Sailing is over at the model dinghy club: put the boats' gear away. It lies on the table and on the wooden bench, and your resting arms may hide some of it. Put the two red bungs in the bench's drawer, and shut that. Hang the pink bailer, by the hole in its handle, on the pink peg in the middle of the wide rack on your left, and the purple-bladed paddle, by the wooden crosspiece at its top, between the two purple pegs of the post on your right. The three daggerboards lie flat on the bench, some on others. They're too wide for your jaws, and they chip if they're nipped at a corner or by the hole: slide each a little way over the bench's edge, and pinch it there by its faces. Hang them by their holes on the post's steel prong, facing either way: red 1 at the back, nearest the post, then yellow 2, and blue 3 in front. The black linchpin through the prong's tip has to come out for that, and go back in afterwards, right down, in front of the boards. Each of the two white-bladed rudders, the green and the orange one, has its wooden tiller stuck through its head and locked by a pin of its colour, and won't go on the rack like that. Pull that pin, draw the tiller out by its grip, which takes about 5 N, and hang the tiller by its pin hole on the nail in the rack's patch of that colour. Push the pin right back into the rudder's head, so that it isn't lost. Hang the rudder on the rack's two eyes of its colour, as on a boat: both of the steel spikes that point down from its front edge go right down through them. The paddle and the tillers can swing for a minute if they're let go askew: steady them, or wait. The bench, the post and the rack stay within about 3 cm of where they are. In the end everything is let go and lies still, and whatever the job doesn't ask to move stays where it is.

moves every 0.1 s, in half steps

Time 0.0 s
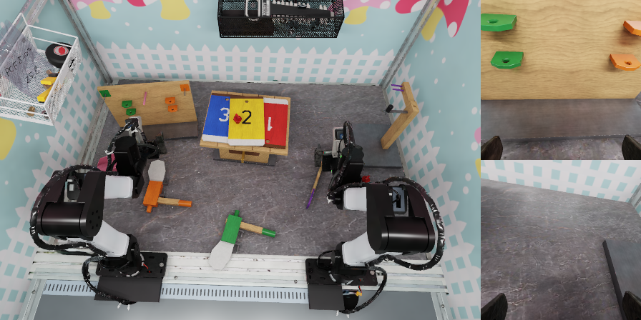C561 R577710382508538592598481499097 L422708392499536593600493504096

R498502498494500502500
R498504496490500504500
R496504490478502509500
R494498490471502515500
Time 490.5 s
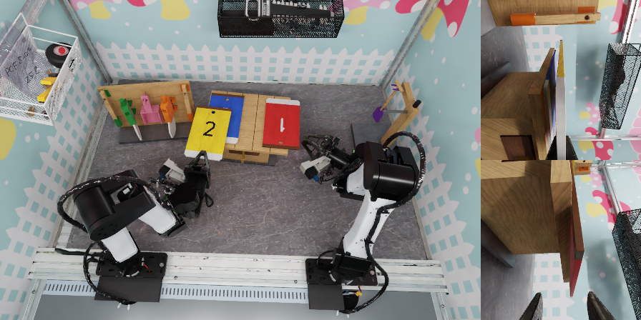C561 R551702383421502561501400504038 L472694366515502599502400502004

R496482496508496498500
R496482496508496498500
R496482496508496498500
R496482496508496498500
R496482496508496498500
R498484496508498498500
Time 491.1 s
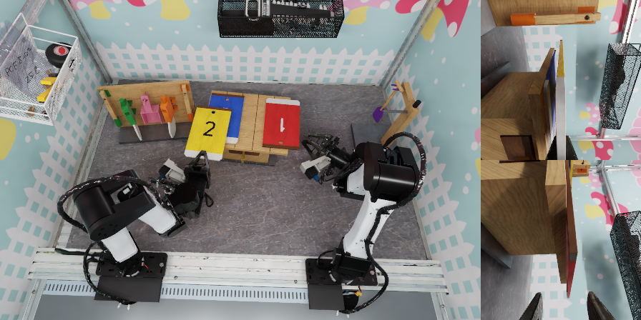C561 R551701383420501560500400502038 L472694366515502599502400502004

R498490498
R498496498
hold
hold
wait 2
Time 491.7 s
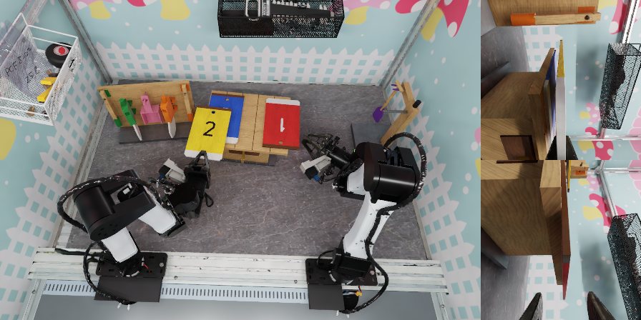C561 R551700383420500560499400500038 L472694366515502599502400502004

R496500502
R492500504
R483500513
R477500519500498500500
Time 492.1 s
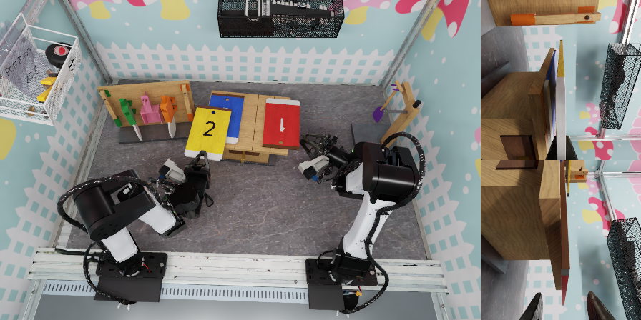C561 R548699383418500558499400499038 L472694366515502599502400502004

R485500519
R489506521
R491514520492506502500
R489514523492506502500
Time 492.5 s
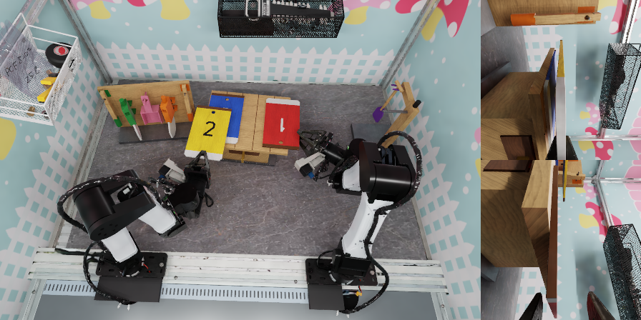C561 R545697385417499556499400496038 L472694366515502599502400502004

R493516520492506502500
R497520520490506502500
R497522520490506502500
R495524520488506503500
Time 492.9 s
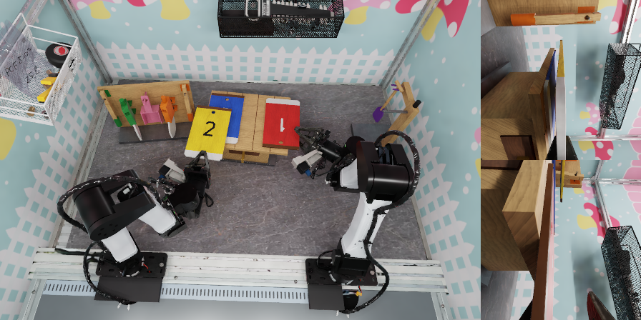C561 R543696386417498556499400494038 L472694366515502599502400502004

R495526518488506503500
R497526516488506503500
R503526516488506503500
R505526514488506501500
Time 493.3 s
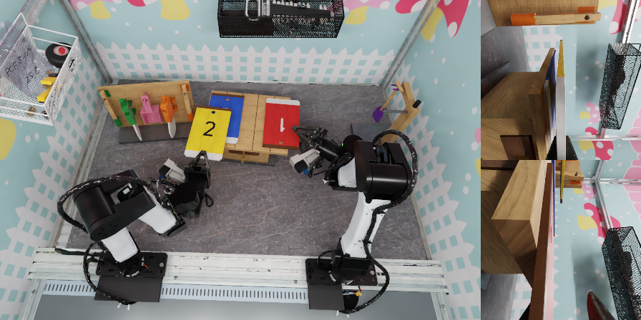C561 R541696387417498556499400495038 L472694366515502599502400502004

R507526512488506501500
R506526510488506501500
R506522510490506502500
R506522510492506502500
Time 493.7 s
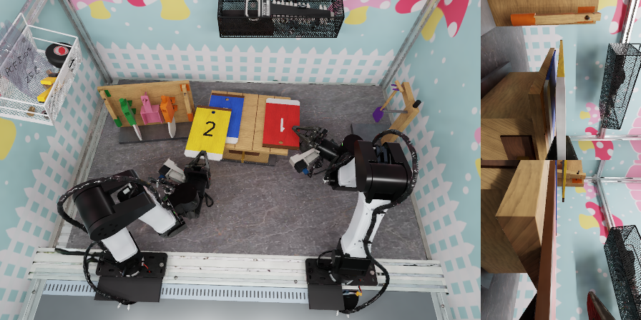C561 R541697387418499557499400496038 L472694366515502599502400502004

R504520510492506502500
R504520508492504502500
R504520508492504502500
R504520508492504502500
R504520508492504502500
R506520508492504502500
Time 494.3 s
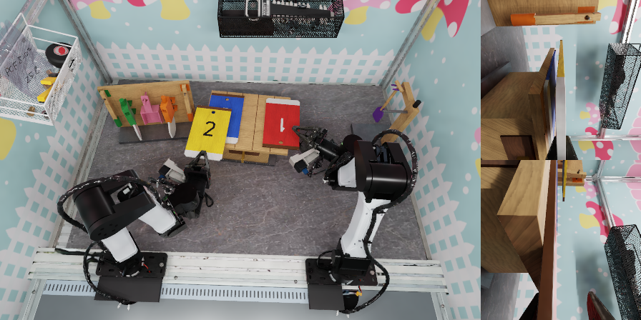C561 R541697388418499557499400496038 L472694366515502599502400502004

R504518508492504502500
R504516508492504502500
R504510508494504502500
R504510506494504500500
R504510506494504500500
R504510506494504500500
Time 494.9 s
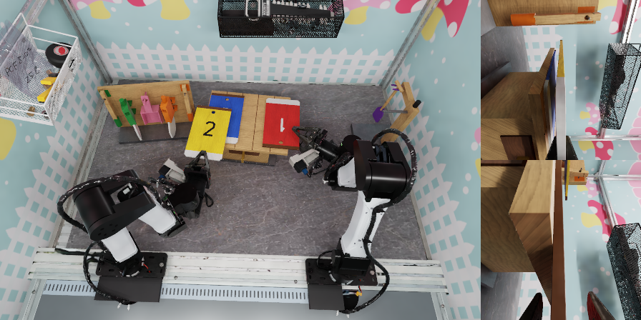C561 R541698388418499557499400497038 L472694366515502599502400502004

R504510506494504500500
R504510506
R504508506
R502508504
R502508504
R504508504
R504508504
R508510508496504500500
R512512509496506502500
R512512509496506502462
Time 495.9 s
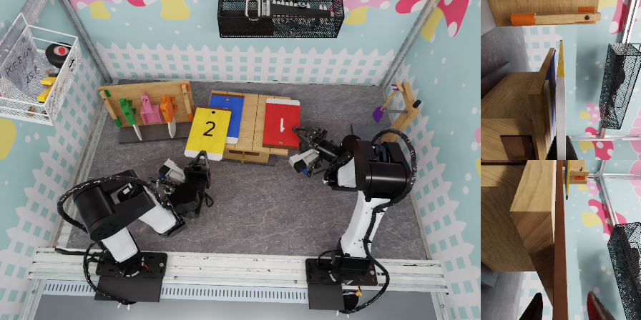C561 R542699388418500558499400498028 L472694366515502599502400502004

R512512507496506502462
R510510508496506502484
R508508508496506500500
R508508506
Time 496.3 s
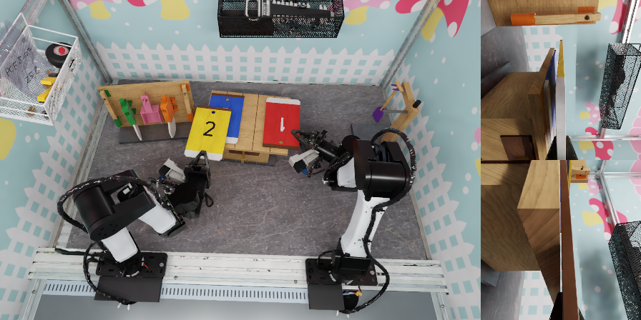C561 R542699388419500558499400499005 L472694366515502599502400502004

R508508506
R508506506
R508506506
R508506506
R508506506
R508506506
R508506506
R506506504
R506506504
R506506504
R506506504
R506506504
R506506504
R506506504
R504506504
R504506504
R504506504
R504506504
R504506502
R504506502
R504506502
R504506502
R504504502
R504504502
R504498500
